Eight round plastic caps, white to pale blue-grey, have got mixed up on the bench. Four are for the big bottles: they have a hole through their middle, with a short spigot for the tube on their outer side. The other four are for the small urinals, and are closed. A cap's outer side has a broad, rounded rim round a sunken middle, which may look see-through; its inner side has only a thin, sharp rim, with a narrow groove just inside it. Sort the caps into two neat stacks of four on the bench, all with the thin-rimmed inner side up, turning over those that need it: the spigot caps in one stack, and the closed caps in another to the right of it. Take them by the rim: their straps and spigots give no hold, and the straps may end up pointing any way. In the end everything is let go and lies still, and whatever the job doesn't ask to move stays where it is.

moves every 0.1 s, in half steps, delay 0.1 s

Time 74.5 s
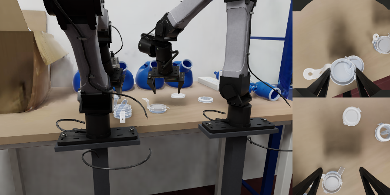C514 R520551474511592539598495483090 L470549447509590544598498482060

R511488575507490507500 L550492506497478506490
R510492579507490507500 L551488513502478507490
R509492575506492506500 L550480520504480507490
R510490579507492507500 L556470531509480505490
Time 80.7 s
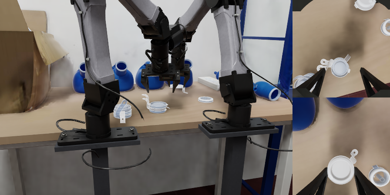C514 R533552508502594534598504483062 L511547460505590544600498492089

R454438464473526543490 L479454510499494458500
R455442457468526545490 L483462509500496450500
R458446454467528546490 L493466513503498445500
R459448453464528546490 L500462520506500442500
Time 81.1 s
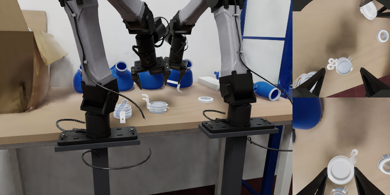C514 R527547505488596523594519472062 L505543462517589543598481500089

R457446453464528546490 L505456524509500439500
R452444454466528547490 L506452525513500437500
R452442454466528547490 L508450527514502436500
R452440454464528549490 L508446527514502436500
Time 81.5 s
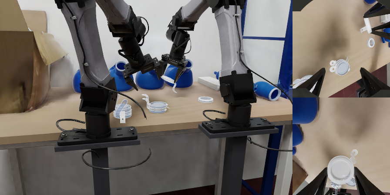C514 R523543500471595510585531457062 L500542465536582544590456507089

R452436457466528547490 L508442530516500435500
R451430459467526549490 L506440528516500435500
R451428459467526549490 L505440527516500435500
R450426457466526550490 L503438528516500435500
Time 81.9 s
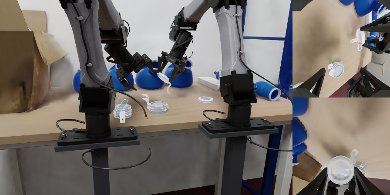C514 R518541495453588500571538441062 L497539469555569548574433512089

R451426453466526550490 L505440527516500435500
R452434449463526550490 L503444525514500436500
R454436453463526550490 L502444524514500436500
R454436464466526550490 L502442524516498437500
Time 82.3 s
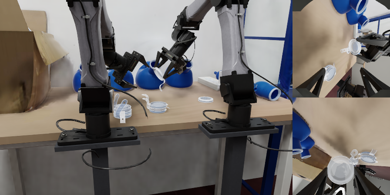C514 R513536489436577493555540427062 L495536472568550554550415514089

R454436473467526552490 L502440524517498439500
R453436477469526553490 L500436523517498439500
R456438480470526552490 L498432523519498440500
R464440488480520541490 L500432517520500456500
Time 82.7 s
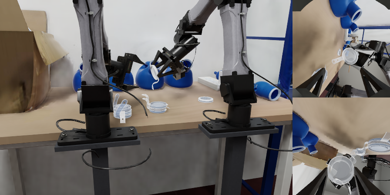C514 R508534484422561491537535414062 L493535475576529559523404518089

R467440494484516537490 L500430514523502464500
R469442498488512533490 L500430511525502471500
R473448493489508529490 L497444509519502477500
R472452492493504524490 L503454506515502484500
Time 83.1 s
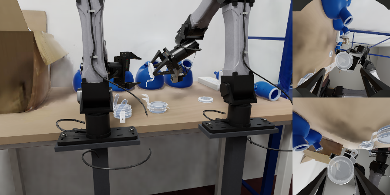C514 R505532483414550494524531408062 L493531478578513562504401515089

R472454492498502520490 L506456506514504491500
R470454488500500514490 L510464507513504495500
R470456485502498513490 L510472507510504498500
R474458486500496511490 L507474507510502498500
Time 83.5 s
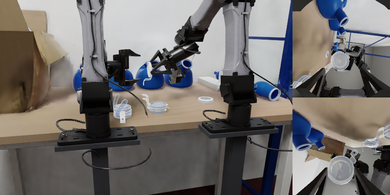C514 R503531484411546496520529406062 L493528479578508562499401513089

R481462488502496510490 L507474507510502498500
R484466488500496508490 L507476507511502500500
R486466486502496510490 L507476507511502500500
R486466486502496510490 L507476507511502500500
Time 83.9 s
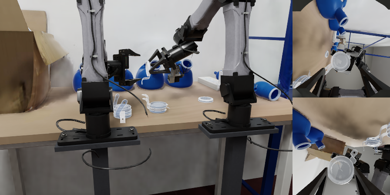C514 R502531484411545496519530406062 L493528479578507562499401513089

R486466486500496508490 L504480507508502500500
R487468488500496508490 L502484507507502501500
R491478492500496506490 L500490506
R497488497 L501496501
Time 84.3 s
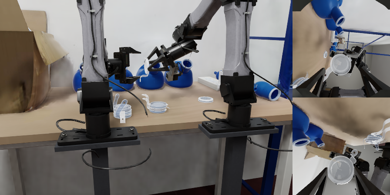C514 R500527482410543495520530407062 L493525480578505562499400509089

R500494500
R499496501
hold
hold
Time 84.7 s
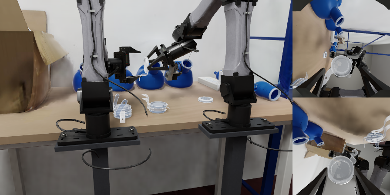C514 R500527482409542494520531407062 L493525480578505562499400509089

hold
hold
hold
hold
hold
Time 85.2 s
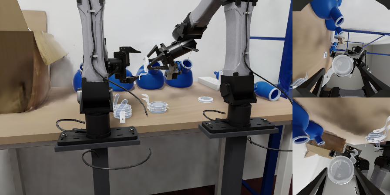C514 R500526483409542495520531407062 L493525480578505562499400509089

hold
hold
hold
L523500508
L546500513
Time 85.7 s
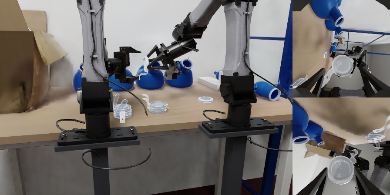C514 R500526482409542495520531407062 L494525480579505561499400508089

L538502515
L512508517496492499500
L489512517494488497500
L488512516493488499500
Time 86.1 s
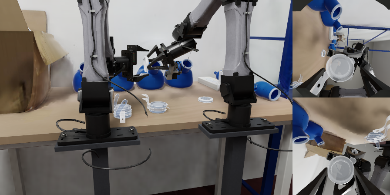C514 R500526482409542495520531407062 L501524480582504558500400506089

L489512512494490497500
L490510510496492499500
L492510509496494499500
L493506504
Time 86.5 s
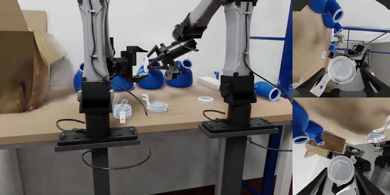C514 R500526482409542495520531407062 L500525481580504560500400508089

L496502502499496499461
L497500500499498499461
L497500500500500500479
L499500499500500500490
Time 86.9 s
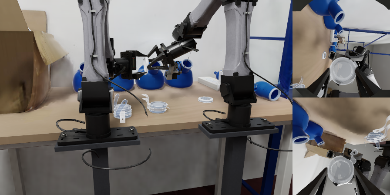C514 R500526482409542495520531407062 L499525482579505561499400509061

L499500499500500500490
L501500499500500500490
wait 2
R501502501500500500530
R501502501500500500530
R501502501500500500519
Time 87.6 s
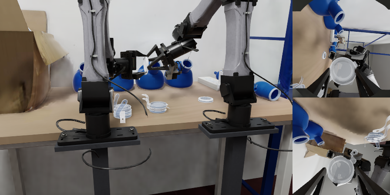C514 R500526482409542495520531407081 L499525482579505561499400509061

hold
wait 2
R521502504 L486502489
R541502509 L471506481
R565510510 L488520458
